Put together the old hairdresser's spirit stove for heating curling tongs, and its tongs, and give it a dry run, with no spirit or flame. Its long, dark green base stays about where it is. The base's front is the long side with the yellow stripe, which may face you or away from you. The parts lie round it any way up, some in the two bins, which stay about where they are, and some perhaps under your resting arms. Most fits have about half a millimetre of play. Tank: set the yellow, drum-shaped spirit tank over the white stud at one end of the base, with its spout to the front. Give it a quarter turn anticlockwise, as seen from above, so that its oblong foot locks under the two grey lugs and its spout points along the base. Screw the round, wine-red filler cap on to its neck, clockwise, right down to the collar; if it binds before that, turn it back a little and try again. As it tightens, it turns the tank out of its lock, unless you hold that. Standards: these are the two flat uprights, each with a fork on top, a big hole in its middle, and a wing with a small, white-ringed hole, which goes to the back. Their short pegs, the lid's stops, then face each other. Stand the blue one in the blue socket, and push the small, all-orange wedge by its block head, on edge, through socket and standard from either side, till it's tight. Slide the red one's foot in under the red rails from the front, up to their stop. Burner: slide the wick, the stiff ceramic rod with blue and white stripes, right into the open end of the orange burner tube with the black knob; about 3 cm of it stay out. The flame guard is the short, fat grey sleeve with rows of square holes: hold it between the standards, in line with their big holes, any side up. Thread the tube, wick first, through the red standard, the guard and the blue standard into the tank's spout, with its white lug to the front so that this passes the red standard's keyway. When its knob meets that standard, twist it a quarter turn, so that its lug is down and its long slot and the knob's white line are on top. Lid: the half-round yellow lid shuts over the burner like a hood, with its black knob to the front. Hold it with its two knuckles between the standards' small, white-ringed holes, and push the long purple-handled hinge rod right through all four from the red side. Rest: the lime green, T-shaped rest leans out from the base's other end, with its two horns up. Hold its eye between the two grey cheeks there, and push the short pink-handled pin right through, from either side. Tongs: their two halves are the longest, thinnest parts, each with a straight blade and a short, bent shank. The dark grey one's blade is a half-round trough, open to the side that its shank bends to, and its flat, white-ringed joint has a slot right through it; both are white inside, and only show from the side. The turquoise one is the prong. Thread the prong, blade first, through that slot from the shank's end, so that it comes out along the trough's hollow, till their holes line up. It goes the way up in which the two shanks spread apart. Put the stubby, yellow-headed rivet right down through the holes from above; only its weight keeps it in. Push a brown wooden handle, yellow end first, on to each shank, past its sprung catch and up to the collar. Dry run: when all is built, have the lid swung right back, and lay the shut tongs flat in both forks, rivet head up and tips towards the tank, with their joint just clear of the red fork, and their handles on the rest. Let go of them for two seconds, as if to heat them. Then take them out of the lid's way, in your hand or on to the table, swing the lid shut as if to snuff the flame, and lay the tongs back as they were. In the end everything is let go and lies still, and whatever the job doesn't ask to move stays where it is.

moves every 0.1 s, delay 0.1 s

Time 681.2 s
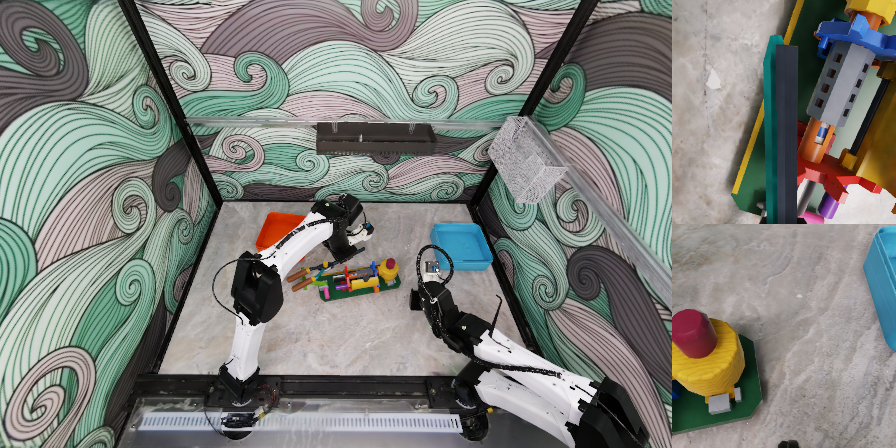C550 R567690353500551586600500500000 L511687371519597511549500413011

L524501488498521497490
L522502489498519497490
L522502491499518496490
L519504491499515496490
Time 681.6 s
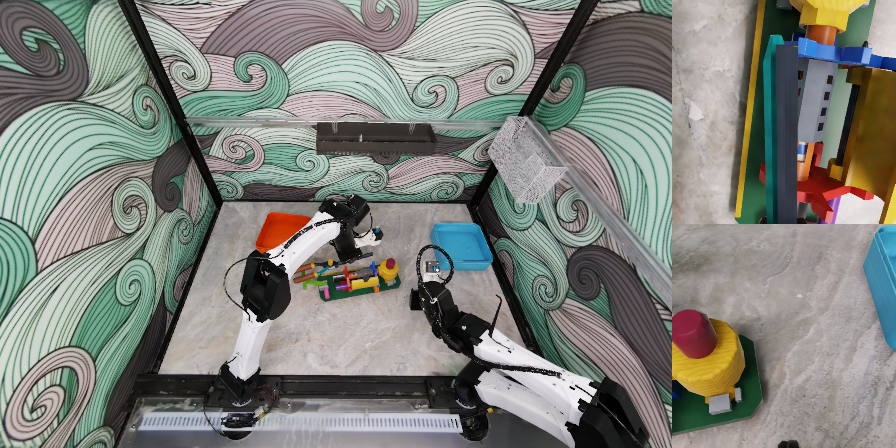C550 R567690353500551586600500500000 L516689370520598507533500406012

L516505491498512496490
L515505492498509496490
L515505493499508496490
L514505493499506496490
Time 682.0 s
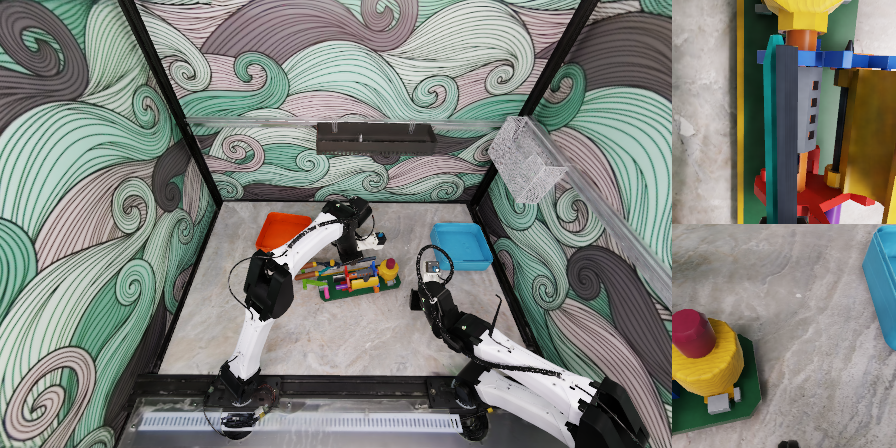C550 R567690353501551586600500499000 L517691369520598504525499403012

R500498501 L514506493499505495490
L513506493499504496490
L512504494499504496490
L513500495499504495490
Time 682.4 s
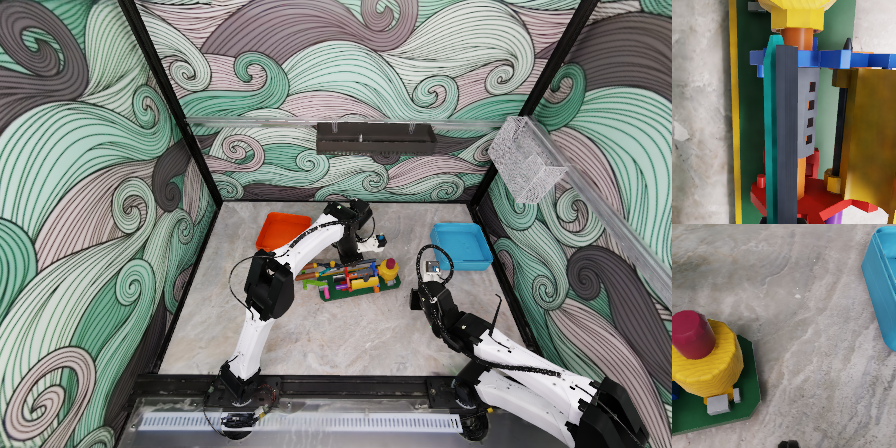C550 R567690353501551586600500499000 L517692369520598504523499403012

L513499495499503495490
L513499494499503495490
L513499494499503495490
L511500495499503496490
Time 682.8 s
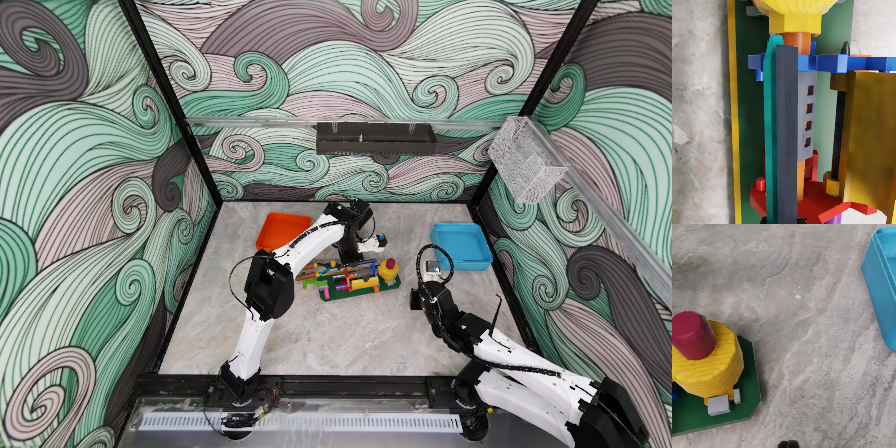C550 R567690353501551586600500499000 L518692369521598503522499402012

L507500496499502497490
L503500498
hold
hold
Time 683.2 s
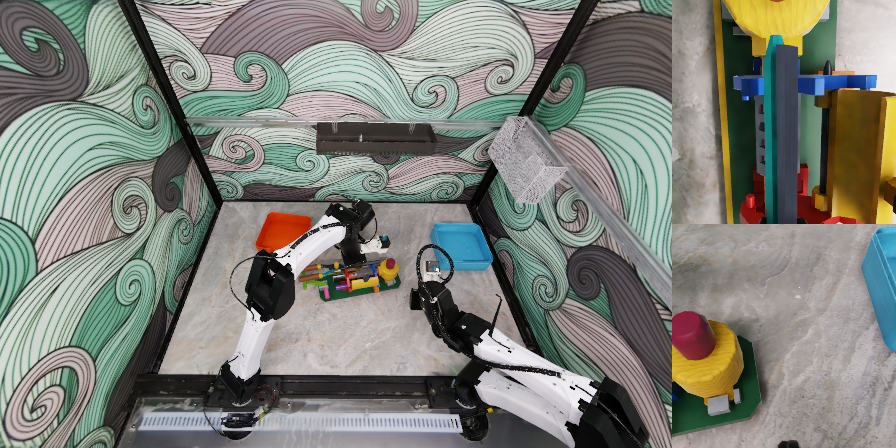C550 R567690353501551586600500499000 L521692367525597502520497402012

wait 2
L499497500
L499494500502500500490
L499492500
L499494500
L499496500
L499499501
L499502501
L500500501503500499490
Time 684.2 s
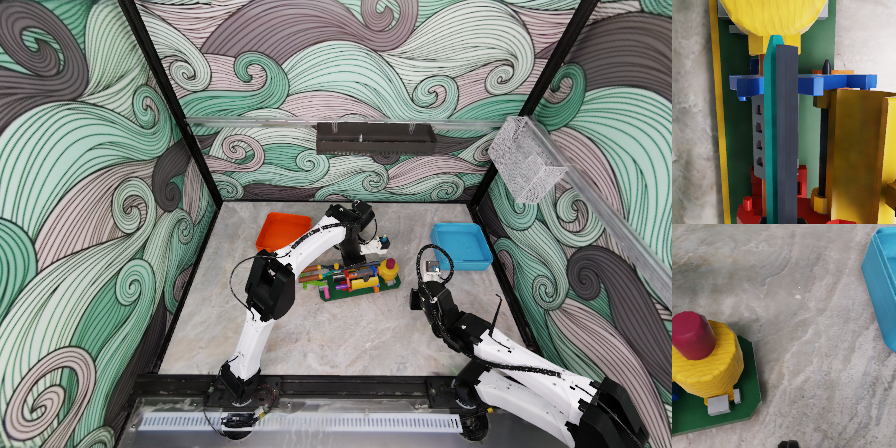C550 R567690353501551586600500499000 L521694367524597501520496402012

L500500502503500498490
L501498503503500498490
L502494503504500498490
L502493503504500498490
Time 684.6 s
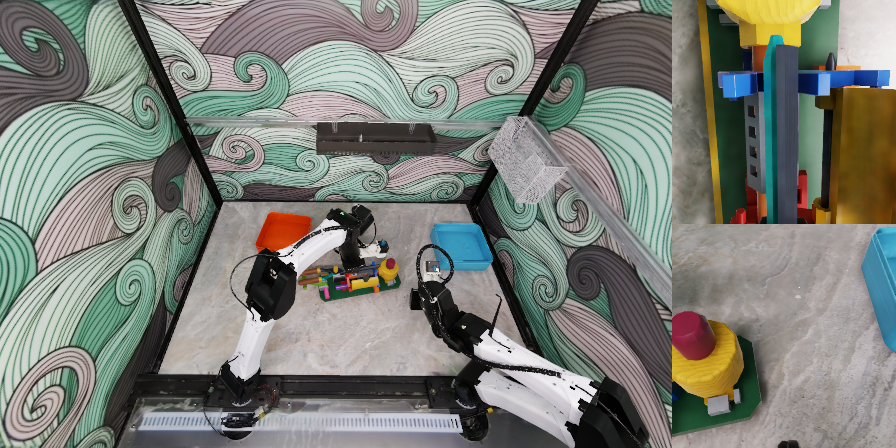C550 R567690353501551586600500499000 L520698367524597500520496402012

L501495502504500498490
L500495502503500498490
L501494502503500498490
L500494501503500499490
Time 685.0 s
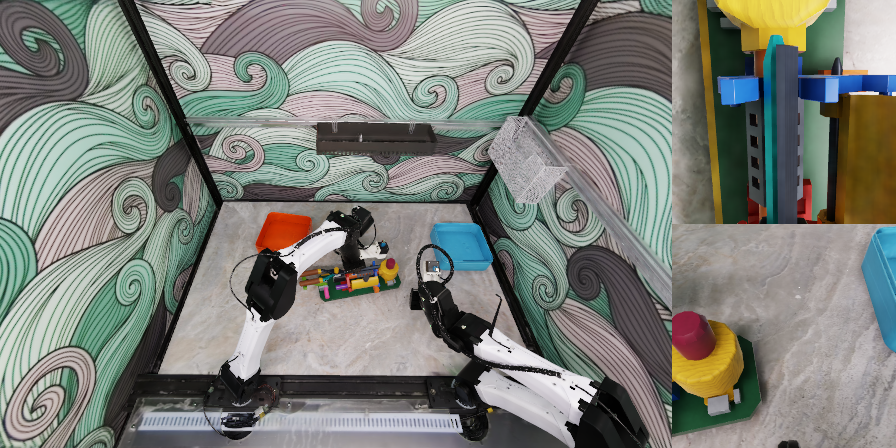C550 R567690353501551586600500499000 L521700367525597501519496402012

L499496501503499499490
L499497501
L500500500500500500490
hold
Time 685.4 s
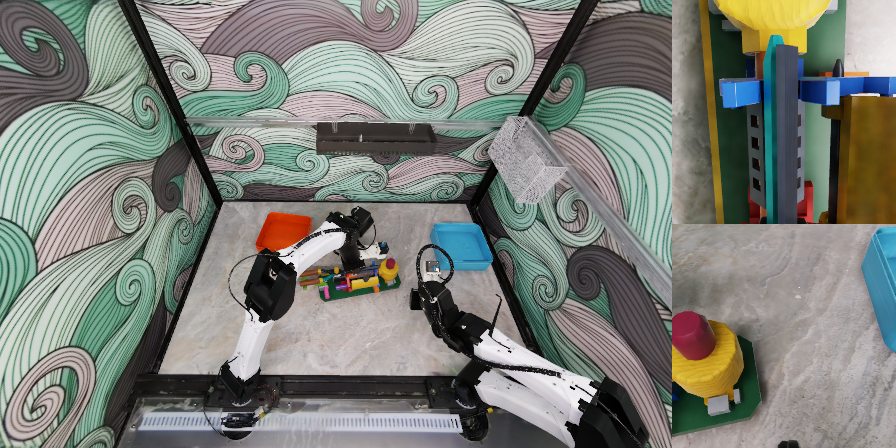C550 R567690353501551586600500499000 L521700367525597502519497402012

hold
hold
L500500500500500500518
L500500500500500500518
L500500500500500500515
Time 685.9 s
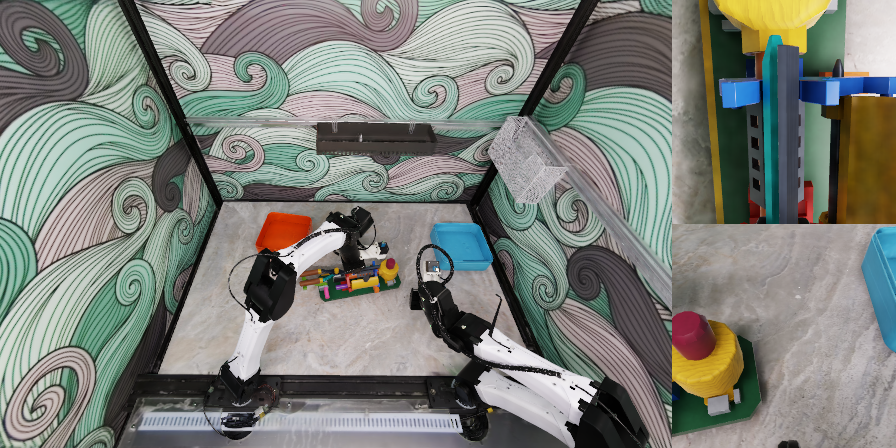C550 R567690353501551586600500499000 L521700367525597502519497402021

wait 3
L499497501
L498495501
L496487501
L494480500
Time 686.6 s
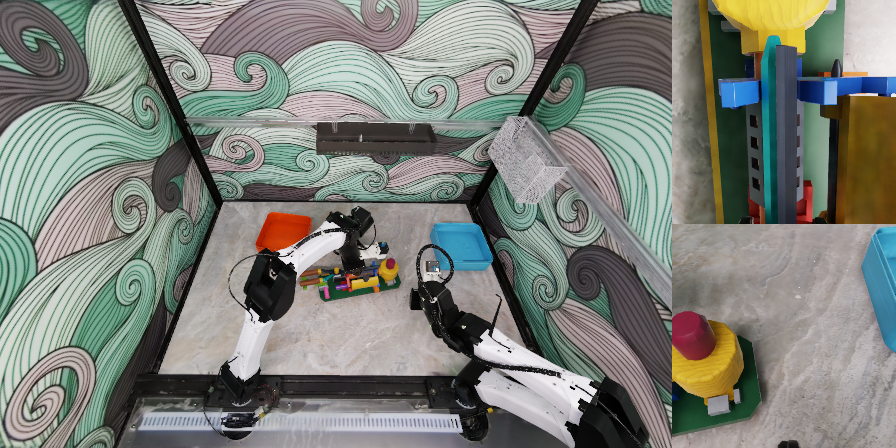C550 R567690353501551586600500499000 L521699367525597502519497402028

L492473499
L490469498
L489471498
L488474498
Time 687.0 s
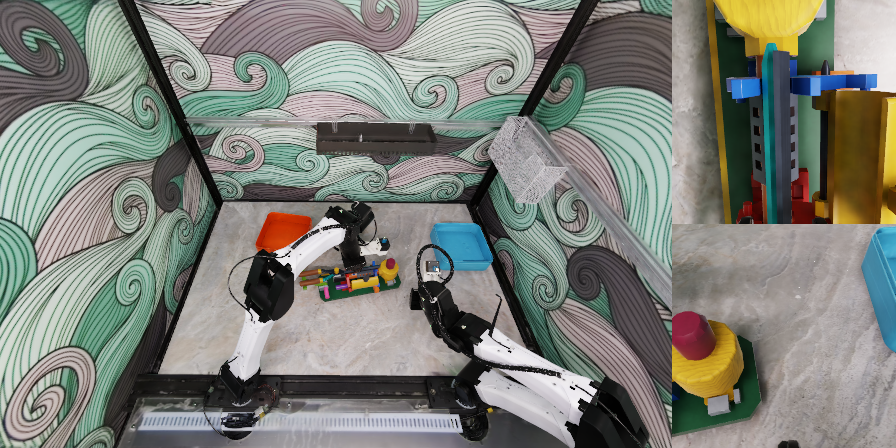C550 R567690353501551586600500499000 L521693367525597502518497402028

L489483498
L491489498
L493490499
L495490501
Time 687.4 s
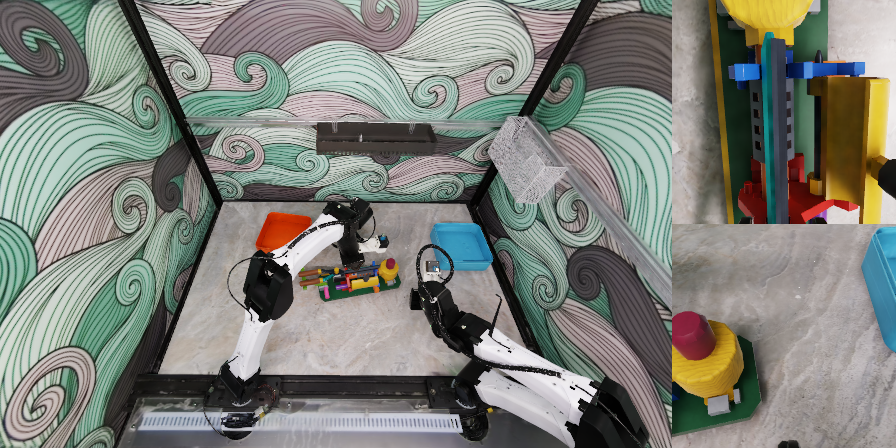C550 R567690353501551586600500499000 L519690366524597501518496402028

L496490501
L496489502
L496490502
L497490501
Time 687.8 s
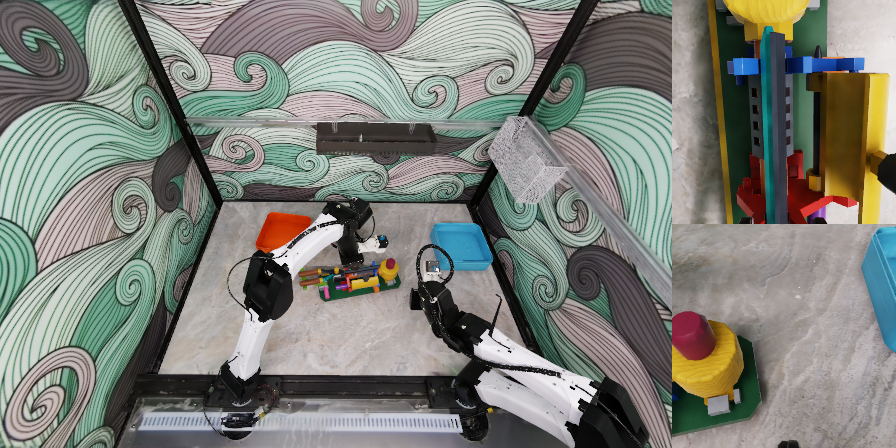C550 R567690353501551586600500499000 L518690367524597500518496402028

L499492500
L500495499
hold
hold
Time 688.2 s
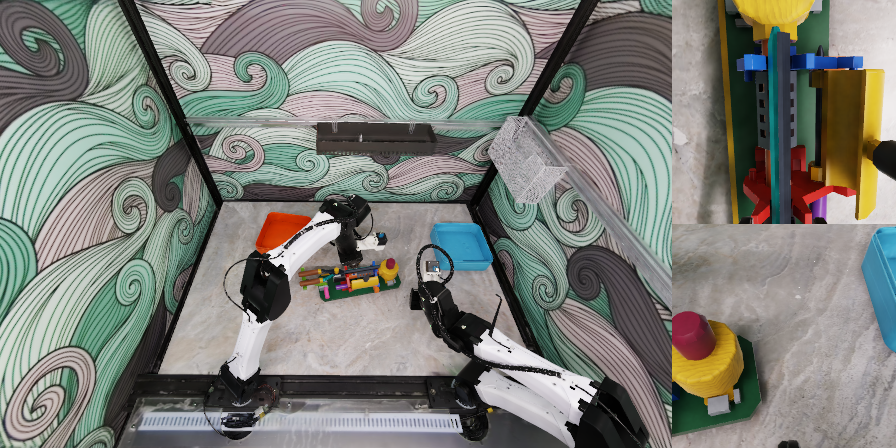C550 R567690353501551586600500499000 L518687367525597502519497402028

hold
hold
hold
hold
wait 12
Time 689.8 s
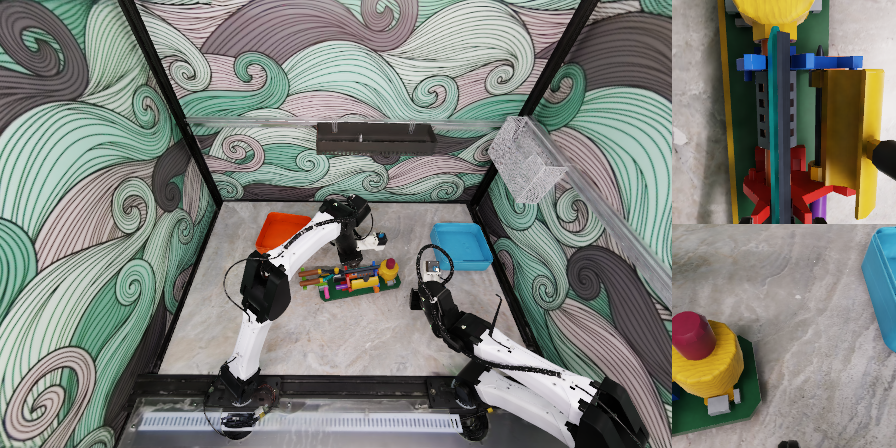C550 R567690353501551586600500499000 L518687367525597502519497402028

hold
hold
hold
hold
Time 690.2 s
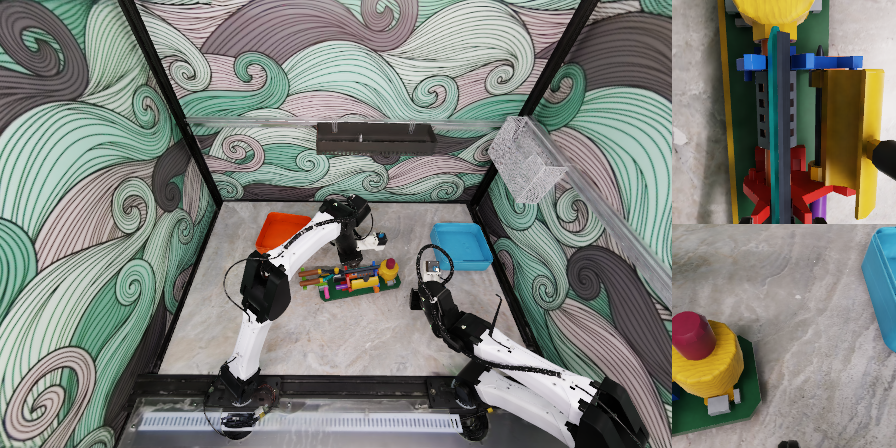C550 R567690353501551586600500499000 L518687367525597502519497402028

hold
hold
hold
hold
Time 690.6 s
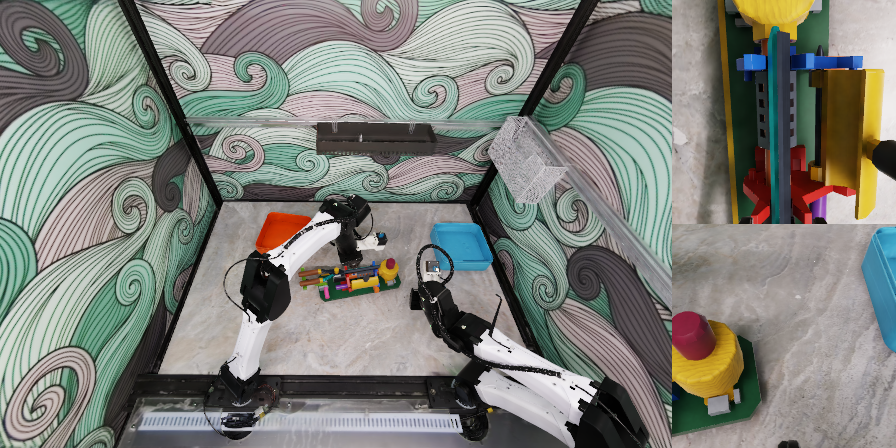C550 R567690353501550586600500499000 L518687367525597502519497402028

hold
hold
hold
hold
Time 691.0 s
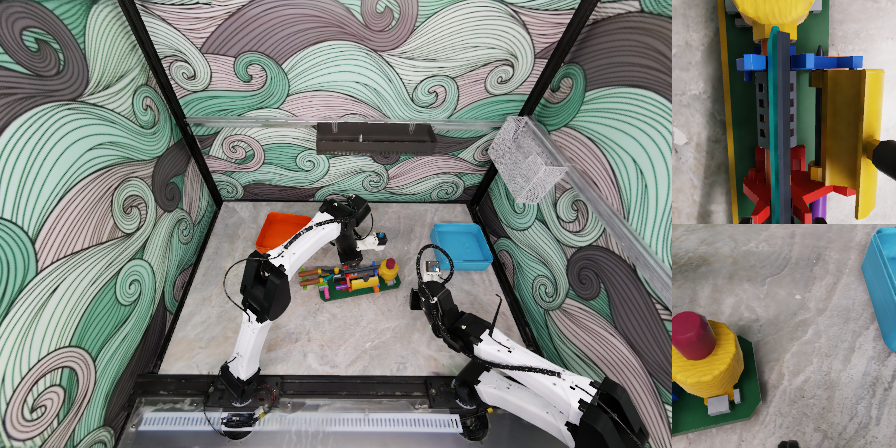C550 R567690353501550586600500499000 L518687367525597502519497402028

hold
hold
hold
hold
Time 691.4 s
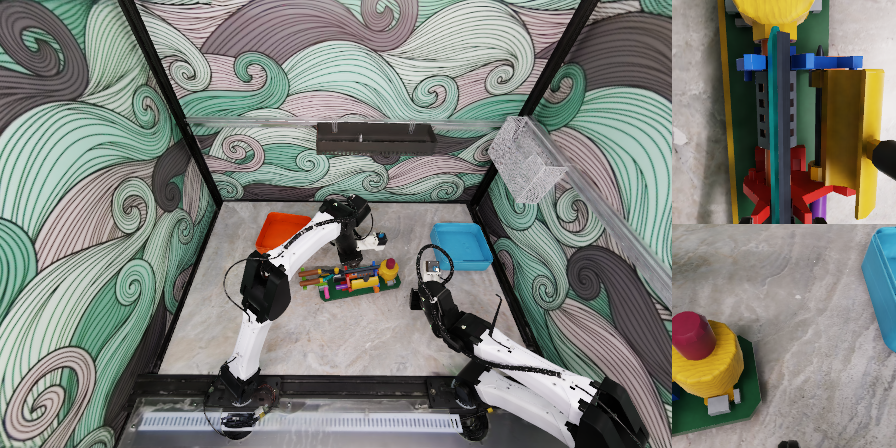C550 R567690353501550586600500499000 L518687367525597502519497402028

hold
L500509500499499502500
L499516500499498504500
L500520501499498504500
L499523501499497504500
L500526502499497504500
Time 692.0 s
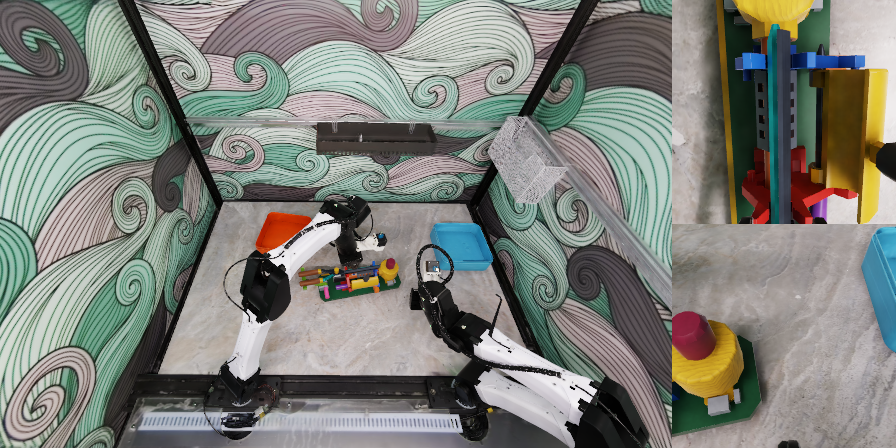C550 R567690353501550586600500499000 L518689367525597502519497402028

L501528502499497504500
L503526502500498503500
L503525502500498503500
L503524502500499503500
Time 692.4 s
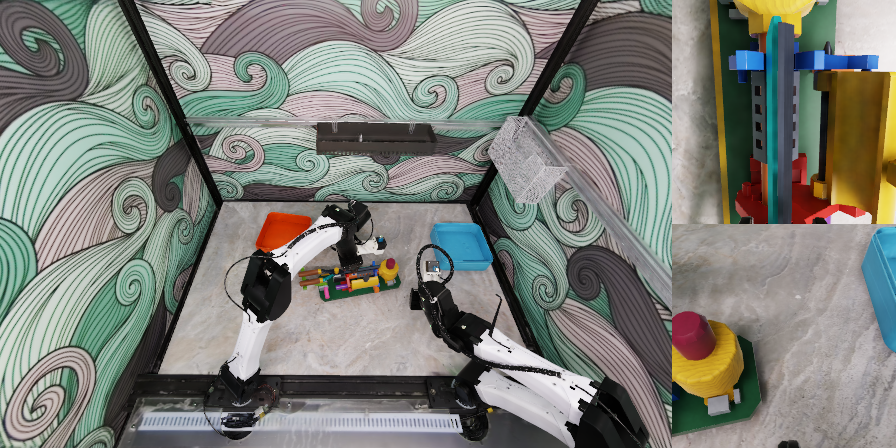C550 R567690353501550586600500499000 L518694367524597501520496402028

L503523503500498503500
L502523502500498503500
L501524501500498504500
L501523501500499504500
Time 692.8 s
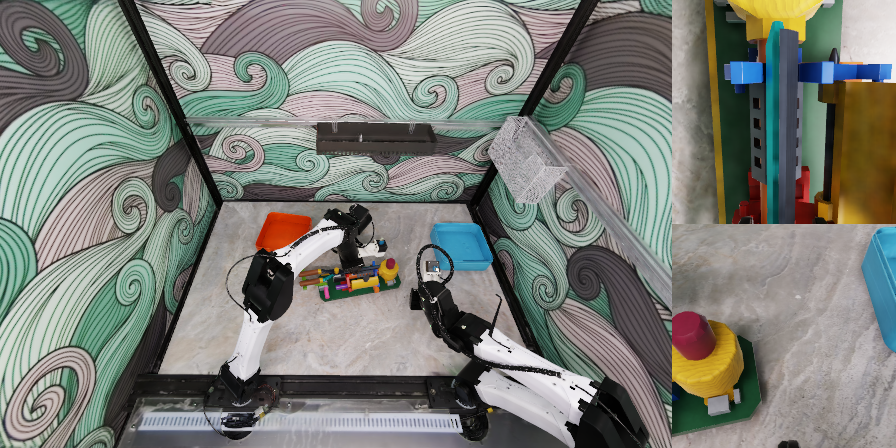C550 R567690353501550586600500499000 L519697367524597501521496402028

L501522502500499503500
L500520502500499503500
L499518501500499503500
L500508501500499501500
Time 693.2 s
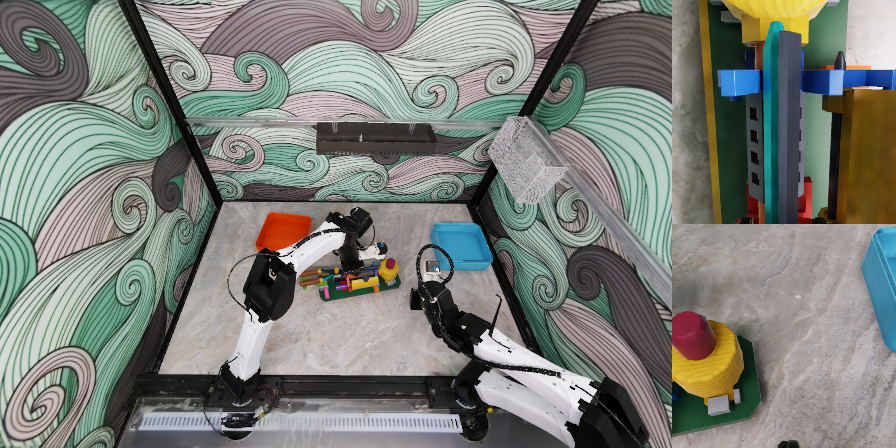C550 R567690353501550586600500499000 L520700367524597502521497402028

L501499502500500499500
L501498501
hold
hold
